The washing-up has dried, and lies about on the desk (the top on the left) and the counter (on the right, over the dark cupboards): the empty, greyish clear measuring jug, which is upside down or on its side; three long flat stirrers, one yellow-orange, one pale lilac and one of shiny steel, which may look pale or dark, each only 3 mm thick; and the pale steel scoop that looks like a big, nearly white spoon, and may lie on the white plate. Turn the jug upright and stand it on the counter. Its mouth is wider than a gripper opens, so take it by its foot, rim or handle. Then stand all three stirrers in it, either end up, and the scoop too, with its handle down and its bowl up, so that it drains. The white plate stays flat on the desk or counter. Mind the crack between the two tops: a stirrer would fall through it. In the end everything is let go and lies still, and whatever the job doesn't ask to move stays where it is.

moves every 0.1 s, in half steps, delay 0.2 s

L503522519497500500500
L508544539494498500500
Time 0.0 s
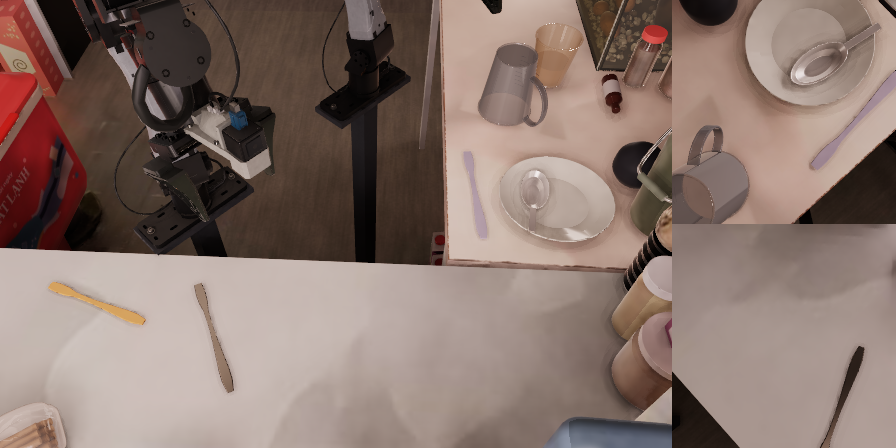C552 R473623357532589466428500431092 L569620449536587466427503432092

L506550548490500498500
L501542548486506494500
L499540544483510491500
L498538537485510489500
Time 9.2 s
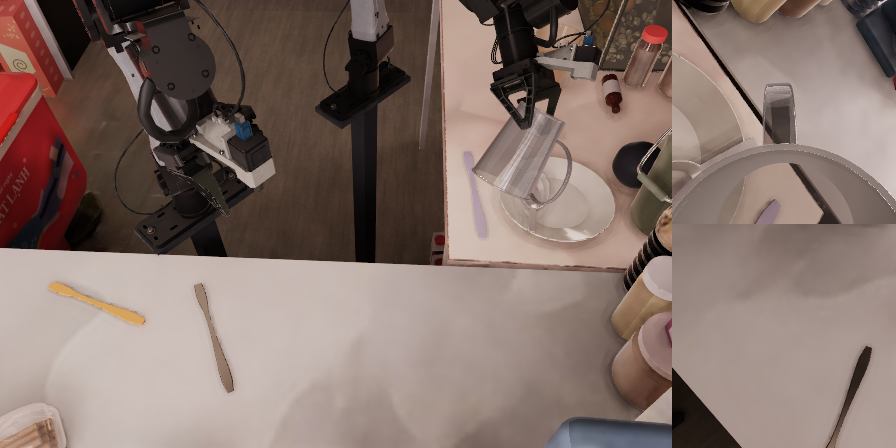C552 R474626357534589469429502430047 L577658415512551415442434452082

R535512530502472460500 L466474412479506554490
R540512532502472460500 L459478413482508554490
R541512533503470462500 L456480416485510555490
R541508533503470459500 L451482420489512556490
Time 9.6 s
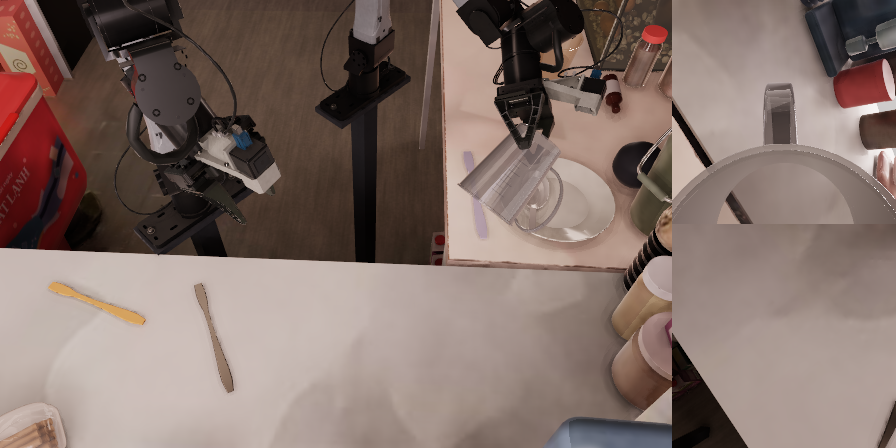C552 R477630359548584473435513425047 L572658404500544410457419460082

R540508532503470459500 L448482423492512556490
R538508533503470459500 L445484425493514555490
R539506534502470458500 L442486428495514554490
R538504533502470458500 L438490432499516555490
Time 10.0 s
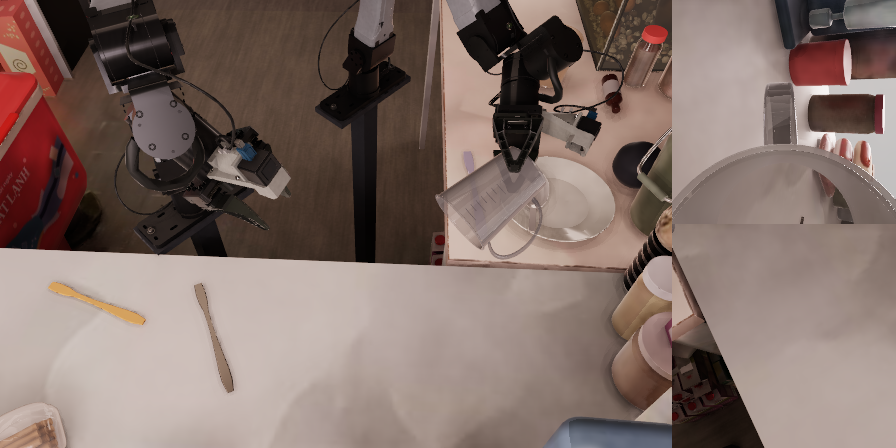C552 R482636362564575482448525419047 L564659391484537409477408467082

R537502534502470458500 L435492435502518555490
R537502534502472458500 L432494437505520555490
R535502536502472458500 L430496442506520554490
R531500534505474461500 L433496450510520550490
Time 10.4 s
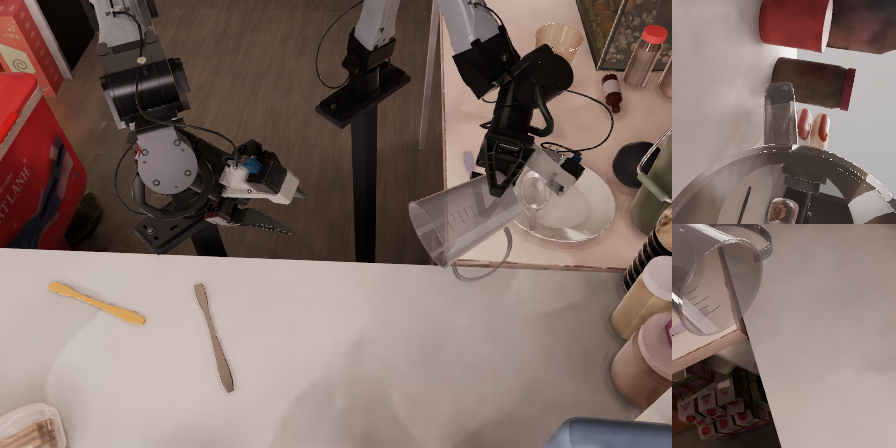C552 R488641365579561494465536413047 L553660380466528410501405469082

R527496532503476465500 L440496458511518544490
R523494528503478468500 L451492464508514536490
R515492522504484478500 L470488473504510526490
R513494520504486480500 L474490478506508522490
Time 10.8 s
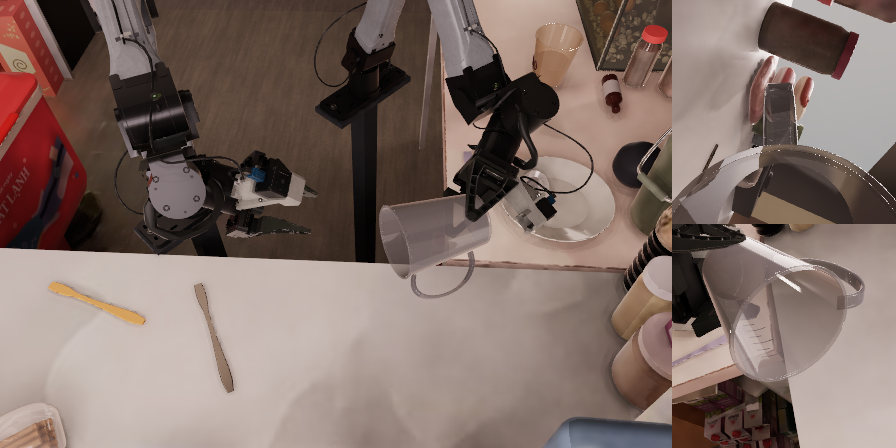C552 R492644368588547503481542411047 L542663373452523415520409464082

R513494515502486482500 L477490478503508519490
R511498515505488485500 L476490476502508514490
R509498513505490485500 L478492476502508514490
R508498512503490486500 L483492478501508513490
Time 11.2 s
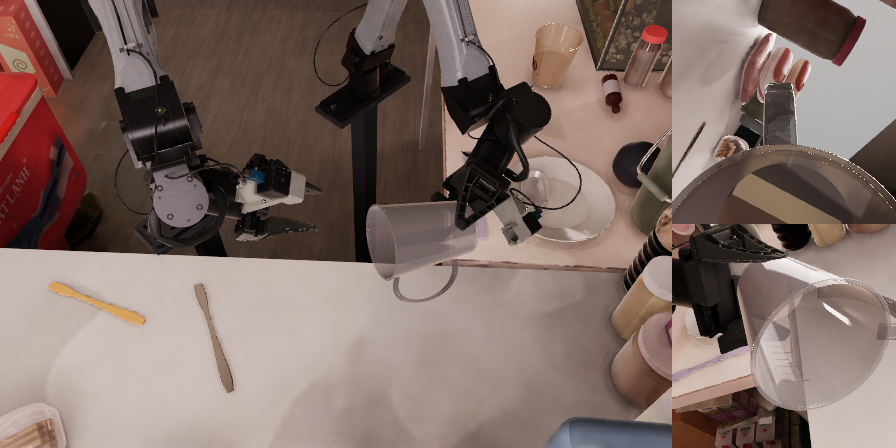C552 R494645370592539508489543411047 L537663372446520418528413460082

R508498512505490487500 L484490479502508511490
R509498510505490487500 L482492481502506511490
R509498510505492487500 L481490479501506510490
R506496513505492490500 L487492482500506508490
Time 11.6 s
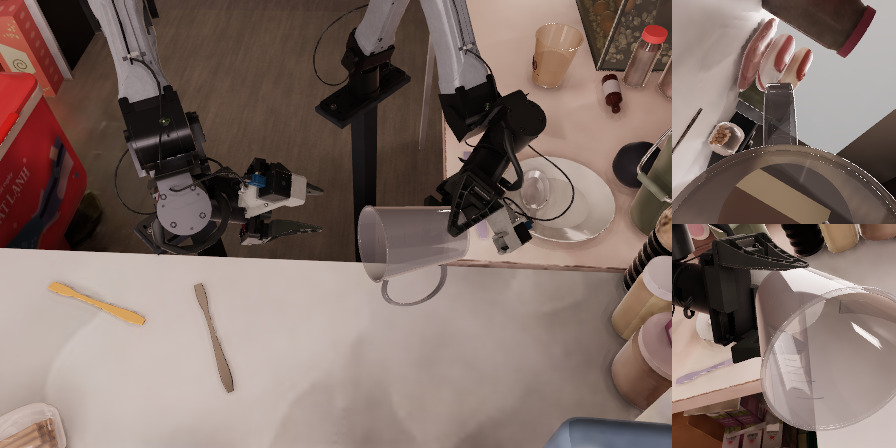C552 R495646370593535510494544410047 L534664370443518420532415458082

R505494512507494493500 L494492484500504506490
R504492510506494495500 L498490486
R504494510504494496500 L499486484
R505494509503496494500 L499486484
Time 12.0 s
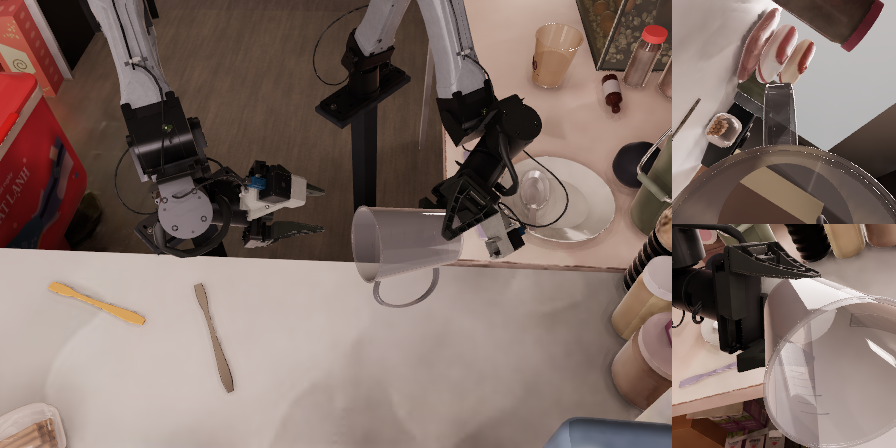C552 R495646371594533512496544410047 L532664370441517421534417456082

R504494507502496496500 L499486484
R503496506 L499490490
R501496504 L500496494
hold
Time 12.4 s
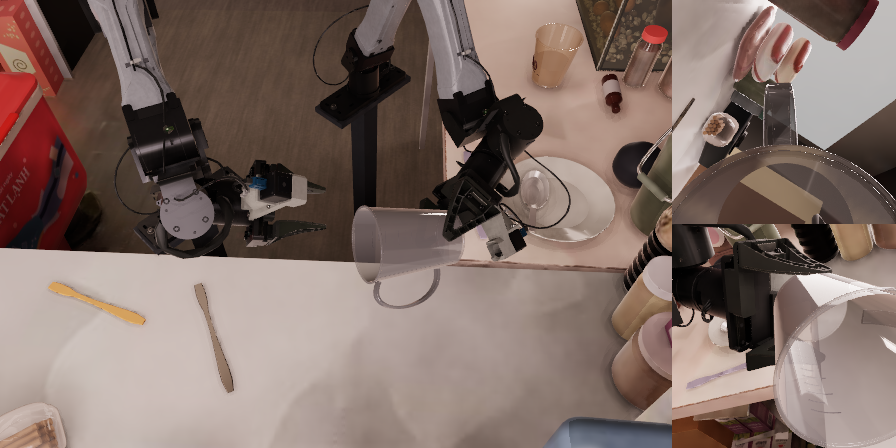C552 R496646371594531514498545411047 L532663368440516421534417457082

hold
hold
hold
R525508501500498500500
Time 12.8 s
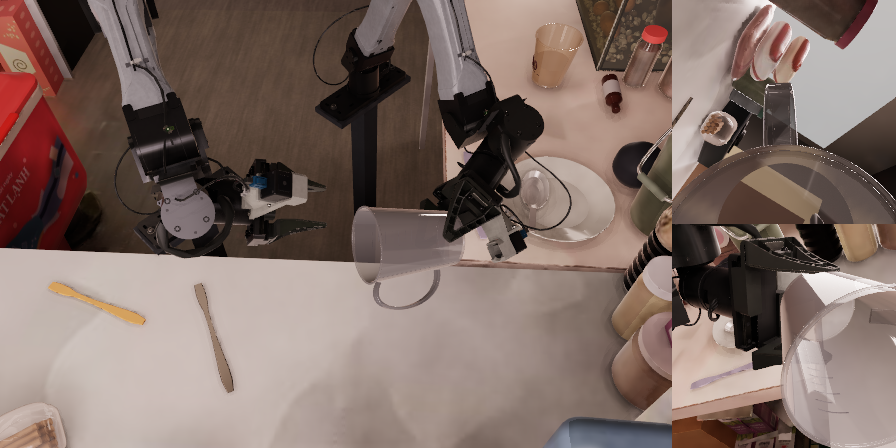C552 R496646372594530514499546411047 L532663368440516422534417457082

R549514504500496500500
R544520503508498503500
R537532499514504509500
R536530495510506508500
R537528496507506507500
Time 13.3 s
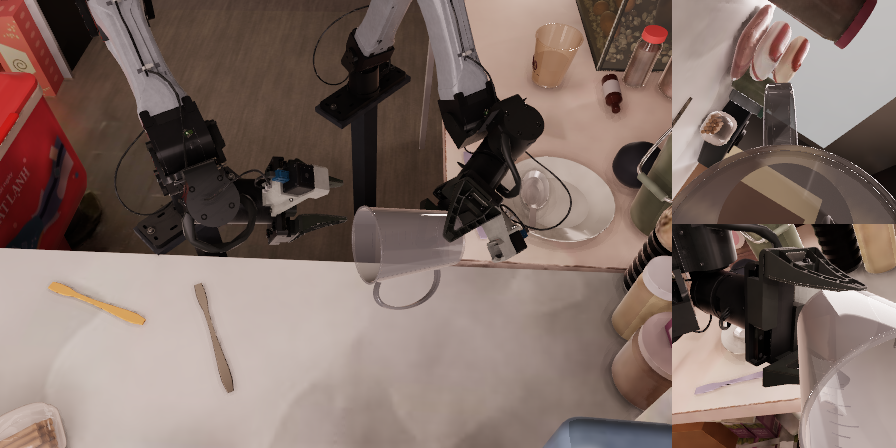C552 R503646374594528519506543410047 L532663368440516422534417457082

R524526494508508509500
R519522491507510507500
R517520489503510506500
R517520492503508506500
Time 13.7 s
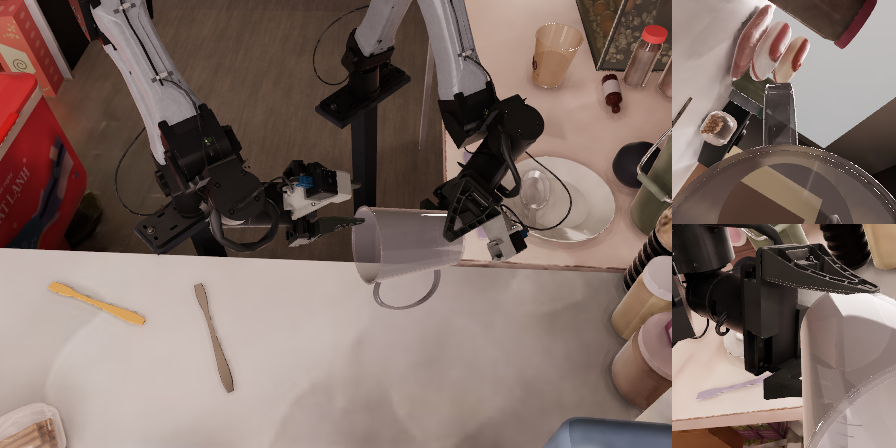C552 R508648375594528521506545411047 L532663368440516422534417457082

R517520492503508506500
R516518491503508506500
R516518491503508506500
R515518489500508506500
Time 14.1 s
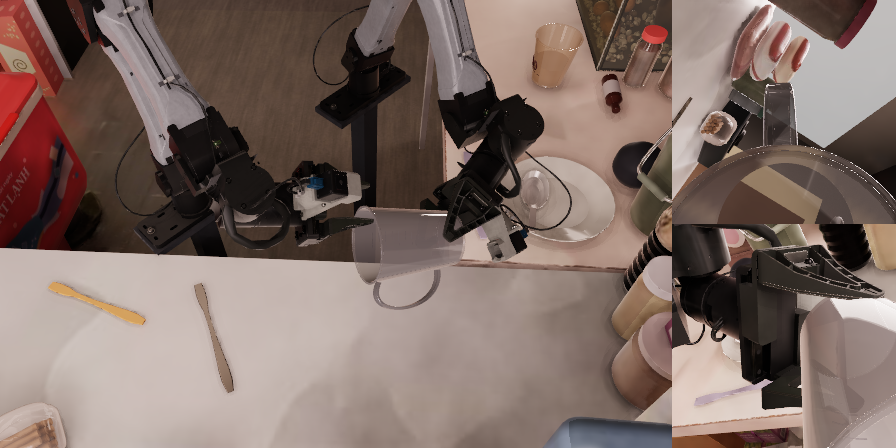C552 R511649375594528521506546411047 L532663368440516422534417457082

R510516488500508506500
R505514487498508504500
R502512487498508504500
R502512487498508504500
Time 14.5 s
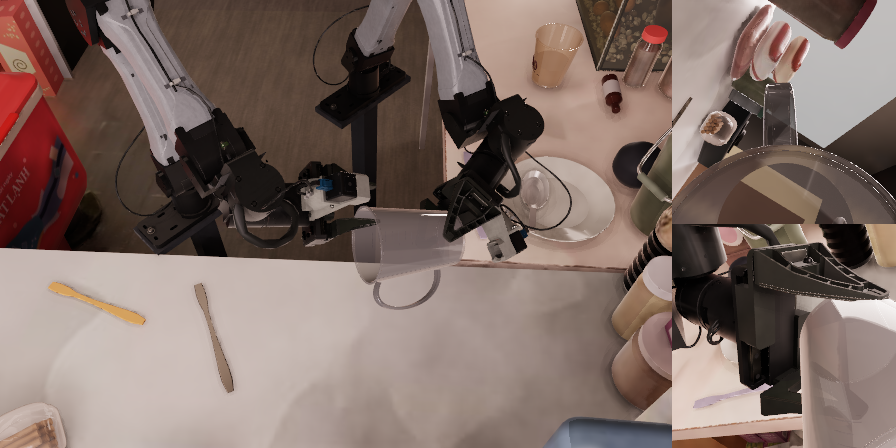C552 R513650376593529521505547412047 L532663368440516422534417457082

R501512489498506504500
R501510489499506501500
R500508492
R500506494
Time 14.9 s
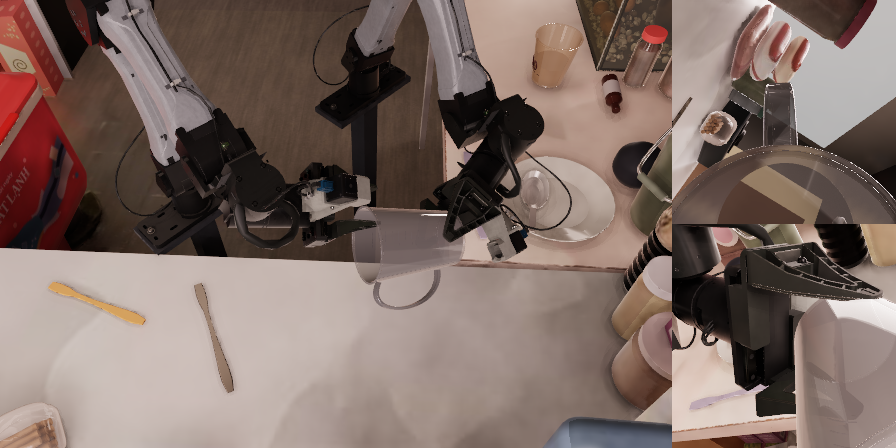C552 R514650375594529519504547412047 L532663368440516422534417457082

R499504496
hold
hold
hold
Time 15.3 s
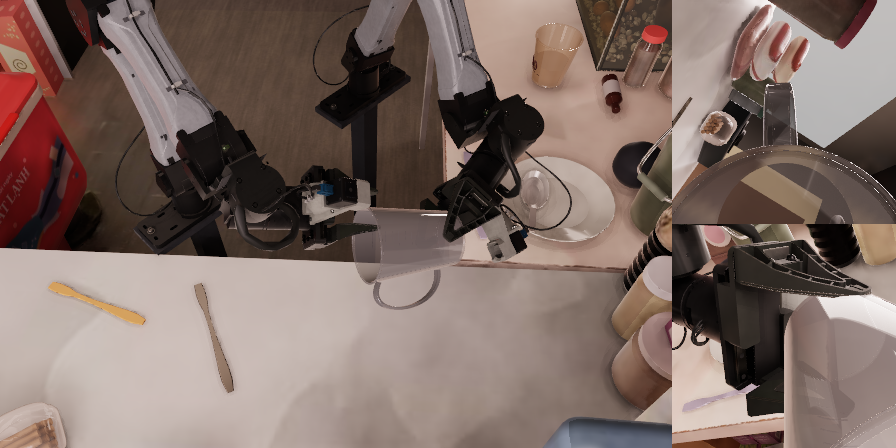C552 R514651374594530518502547412047 L532663368440516422534417457082

R500500500500500500460
R500500500500500500460
R500500500500500500476
R500500500500500500494
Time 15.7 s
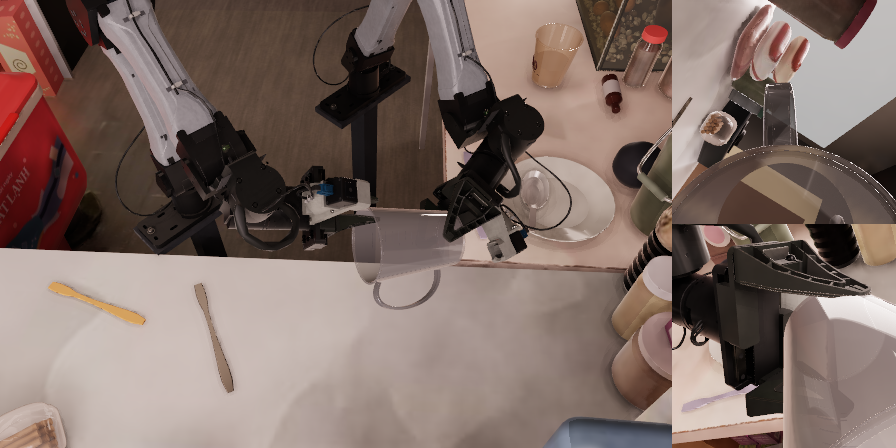C552 R514651374594530518502546411015 L532663368440516422534417457082

R499500499501502501495
R500500497501502501495
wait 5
R500498500504500502496 L500500500500500500514
L500500500499500499510
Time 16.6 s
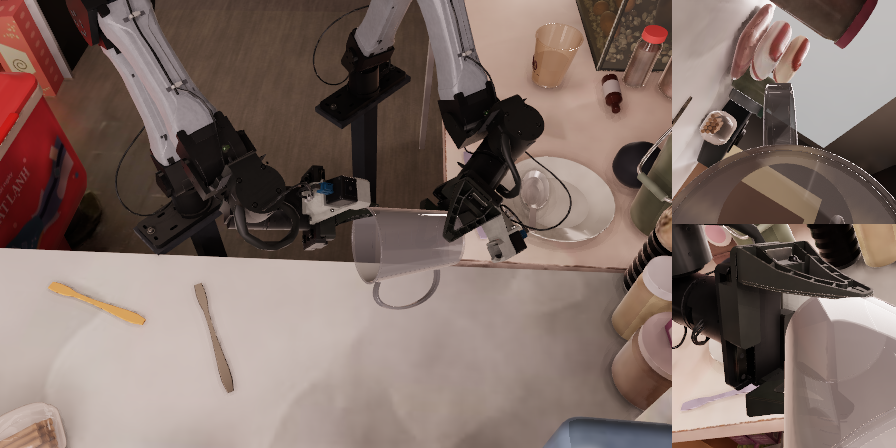C552 R514651375594530518503545411006 L532663368440516422535417457082

L500500500499500499509
R501494499
R501494499 L520496522
R503494500 L537490547
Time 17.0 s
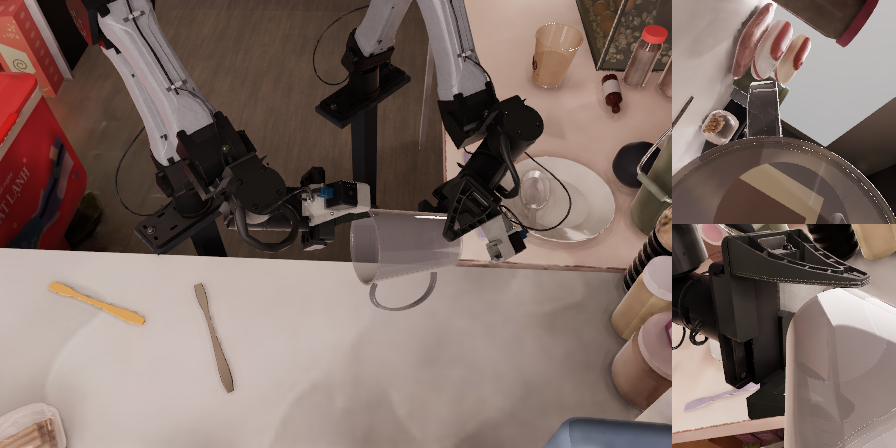C552 R513652375593531518501548413006 L532663368440516422534416457091

R503494500 L540488556
R501486499493498504496 L551482570503496500500
R500480497490498512496 L547480579504496499500
R502474496484496512496 L539478573501496499500
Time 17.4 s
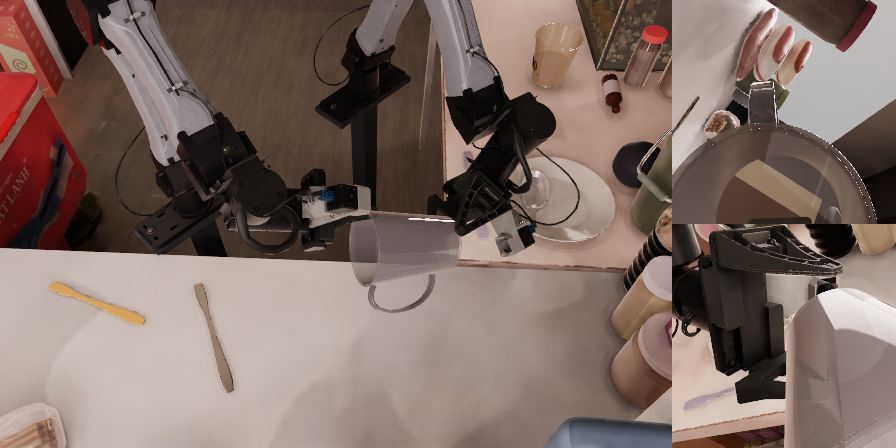C552 R513653375593533518499550414006 L537664372440517422535418455091

R505466493477494513496 L537486564509488498500
R504466496475492517496 L533500560520482504500
R505470493471492521496 L534510555528476504500
R505474490469492523496 L544514552530470503500
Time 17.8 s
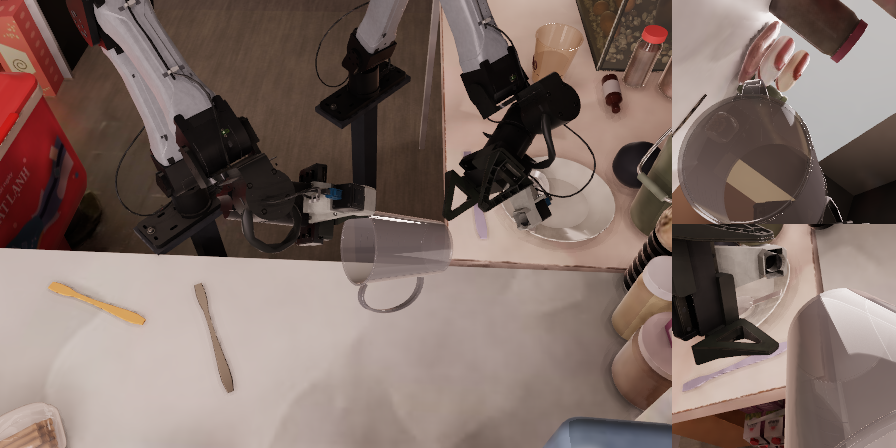C552 R512652375588545519492551414006 L545662381443521420539422451091

R505480487470492527496 L547516549534468502500
R505482487472492528496 L547516549534468502500
R505486487472492528496 L550514546535466500500
R502488487473494527496 L556508544534466499500
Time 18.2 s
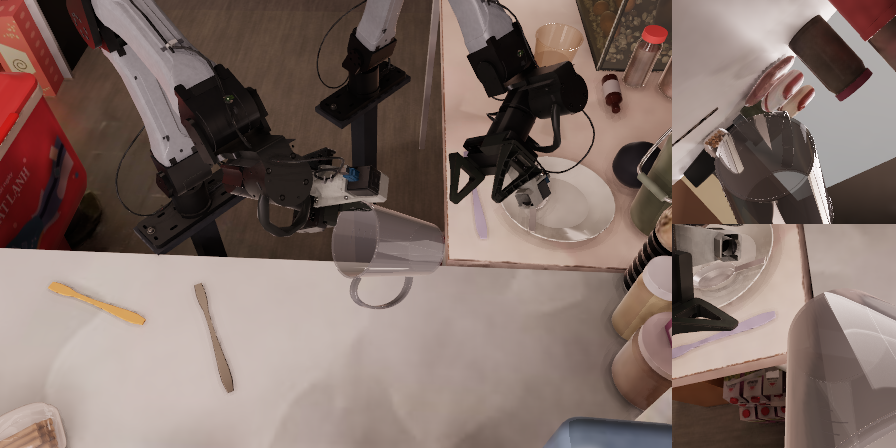C552 R511650375579559518487544411005 L550664388450531419549433444091

R502490487475494529496 L559502541533466497500
R501492486476494530496 L562500541533464497500
R502494487476494530496 L560502542534464499500
R501498486477494532496 L559504544537462502500
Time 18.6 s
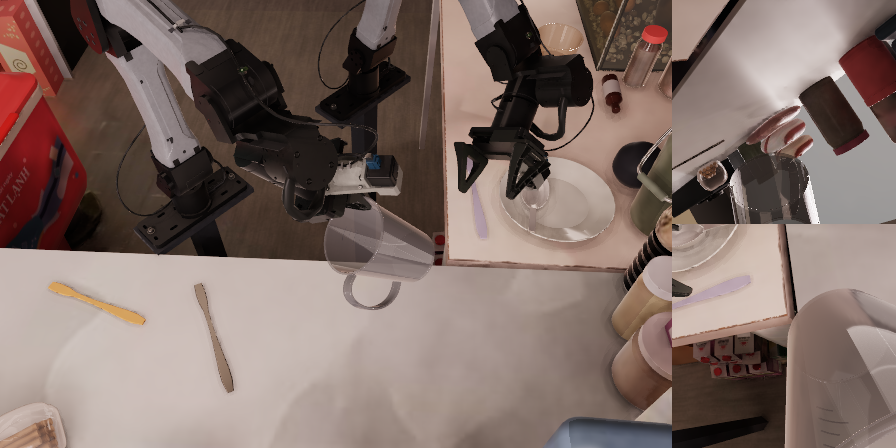C552 R510649374566574514482534408005 L556668395460547421560448439091

R501500486477494532496 L560504545538462503500
R499502484477494532496 L559504547538462503500
R499504484479494533496 L560506548538462503500
R499506484479496533496 L559510549539462505500
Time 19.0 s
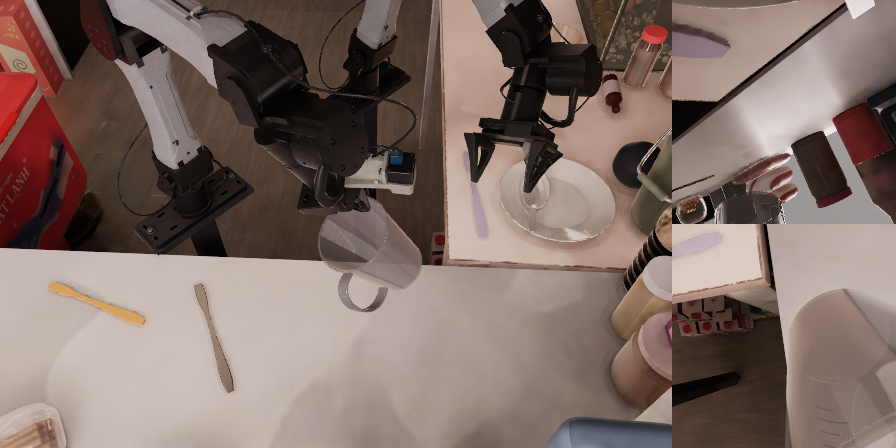C552 R509649373547588510479522405005 L564671401471562427571463440091

R499508484479496533496 L557516551541460506500
R498510486479496533496 L558522552542460508500
R498512486479498533496 L557532554543460509500
R498514486479498533496 L558538555545458511500
